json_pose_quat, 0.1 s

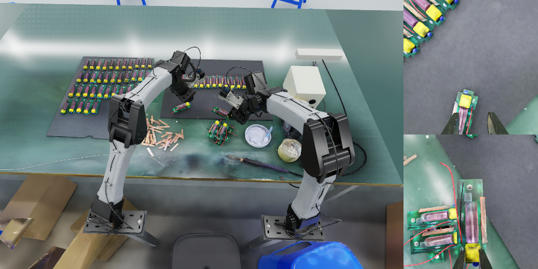R 406 -100 106, 30 46 -83, 87 -50 4, 14. L 517 82 76, 29 -26 -92, -74 -67 -4, 29. Camera -131 3 836, 52 2 -86, 3 -100 0
{"right": {"position": [0.406, -0.100, 0.106], "rotation": [0.129, -0.826, -0.484, -0.259], "gripper": 0.014}, "left": {"position": [0.517, 0.082, 0.076], "rotation": [0.062, 0.893, -0.403, 0.190], "gripper": 0.029}}

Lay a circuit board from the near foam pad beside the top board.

{"right": {"position": [0.395, -0.095, 0.104], "rotation": [0.125, -0.816, -0.502, -0.256], "gripper": 0.006}, "left": {"position": [0.523, 0.082, 0.066], "rotation": [0.081, 0.873, -0.441, 0.192], "gripper": 0.030}}
